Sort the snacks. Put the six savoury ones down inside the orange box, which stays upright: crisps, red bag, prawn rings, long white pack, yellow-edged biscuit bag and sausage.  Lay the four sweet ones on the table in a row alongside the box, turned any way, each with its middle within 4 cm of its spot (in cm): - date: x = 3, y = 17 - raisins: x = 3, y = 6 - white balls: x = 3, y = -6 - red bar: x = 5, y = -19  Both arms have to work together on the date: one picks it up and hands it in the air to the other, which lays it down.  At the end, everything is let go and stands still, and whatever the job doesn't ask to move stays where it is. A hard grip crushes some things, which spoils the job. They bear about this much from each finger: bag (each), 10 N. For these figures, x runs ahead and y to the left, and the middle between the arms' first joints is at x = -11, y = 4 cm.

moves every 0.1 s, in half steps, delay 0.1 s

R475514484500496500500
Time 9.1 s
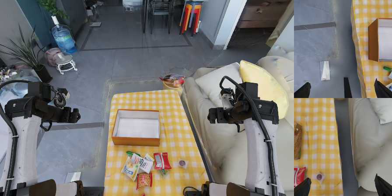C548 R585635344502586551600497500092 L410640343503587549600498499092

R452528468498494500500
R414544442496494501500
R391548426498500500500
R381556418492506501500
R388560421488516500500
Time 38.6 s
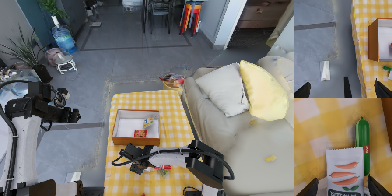C548 R488708318478593528536481592068 L410640343503587549600498499092

R506506509503498495495
R503504508501498496495
R503502506502498498495
R501500504502500498495
R501498504500500500495
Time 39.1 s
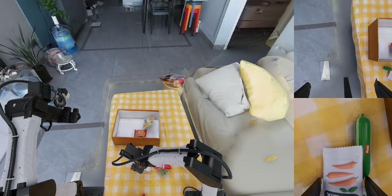C548 R489710319480594528534480592059 L410640343503587549600498499092

R498498502500500500495
R498498502500500500495
R498498500500500500495
R498498502500500502495
R491478504501500506508
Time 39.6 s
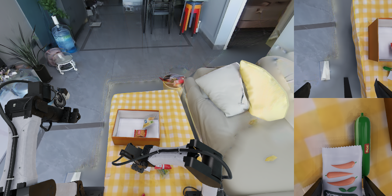C548 R489710319480594528534479592057 L410640343503587549600498499092

R483456507503500508500
R483430507504500509500
R481408508504500511500
R489412504504500509500
R492422501503500508500
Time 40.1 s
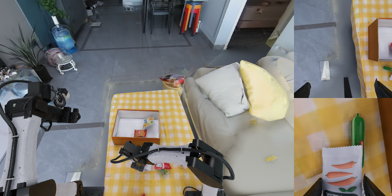C548 R489703319483595528533479592057 L410640343503587549600498499092

R494446501503500508500
R492462501504500509500
R490466502504500511500
R490466502504500509500
R490466502504500509500
R488466502504500511500
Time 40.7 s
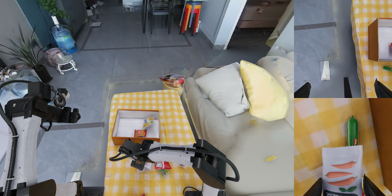C548 R490699319484595527533479592057 L410640343503587549600498499092

R488472500504500509500
R492482499501500508500
R494494499
R496500499
hold
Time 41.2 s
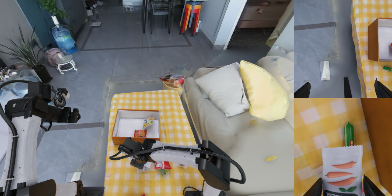C548 R489696320480594529534479592057 L410640343503587549600498499092

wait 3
R500502498
R501502496
hold
hold
R496476511501504504500
R490450524499508508500
R479410553497522517500
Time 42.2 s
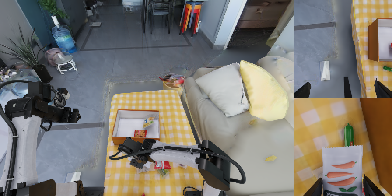C548 R488693320480593529535479591057 L410640343503587549600498499092

R472384578492534526500
R464388604487546531500
R463412619481552530500
R464468626473556521500
R464508628466560516500
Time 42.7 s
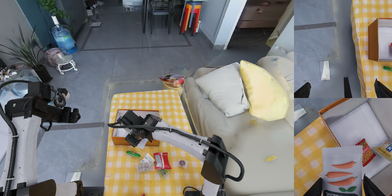C548 R482668343470589534563492578057 L410640343503587549600498499092

R464540628464562517500
R462554629467564518500
R456580606469566518500
R446602583473570517500
R452636537481574508500
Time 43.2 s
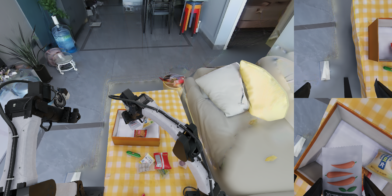C548 R474675370471590532588512546057 L410640343503587549600498499092

R461658507490578500500
R477656486497568492500
R491658473499556486500
R511640484499542484500
R526622499499532484500
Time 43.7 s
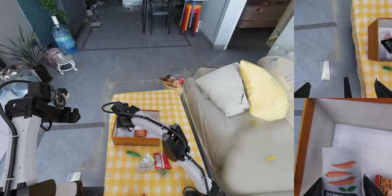C548 R465697369479589540598517512057 L410640343503587549600498499092

R529596505499522486500
R527580505498514486500
R525566502498510486514
R520558498498506488513
R520556498496506487507
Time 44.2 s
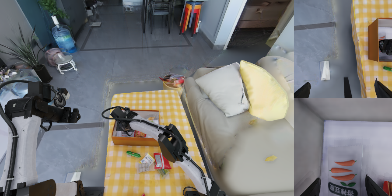C548 R465702370482589543598517505070 L410640343503587549600498499092

R522554496496504487500
R520552496496504487500
R520552496496504487500
R520552496496504487500
R518546497496504489500
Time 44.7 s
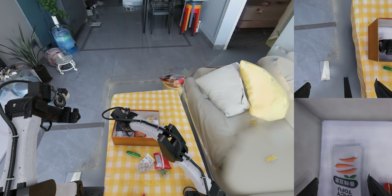C548 R466705370485589542599515504070 L410640343503587549600498499092

R513530496497502492500
R509514496
R506504497
R502502500
hold
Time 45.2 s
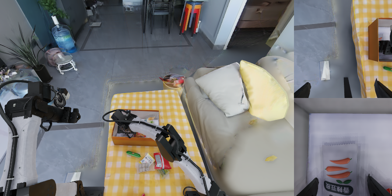C548 R468709370488590541599512503070 L410640343503587549600498499092

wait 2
R503468504503502504500 L525514493500504500500
R506438509503502506500 L552526486498510500500
R523404512497500507500 L592548479494526501500
R530366521496498511500 L616556477494538501500
R562342527486494515500 L622564478488556502500
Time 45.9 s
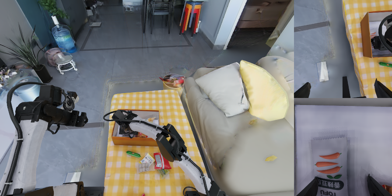C548 R474707368496594535600504501070 L424646341511588546598497482092

R586330527479486516500 L621566482485566505500
R603334506484484515500 L618554487487578506500
R603346485495482517500 L622546488489588506500
R611368451502482512500 L623542486491596508500
R618388434503484508500 L625538485493600507500
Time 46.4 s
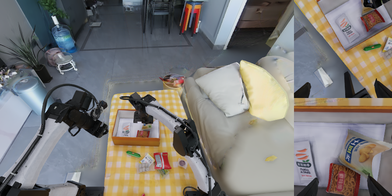C548 R500684369497597523600503501070 L447657338525593527578497437092

R628414430505486503500 L623536486495604507500
R636430441505490503500 L621532486499604506500
R641438446507490503500 L619530483501606506500
R641442448507490503500 L618528481501606508500
R639442446509488503500 L616530479501608508500
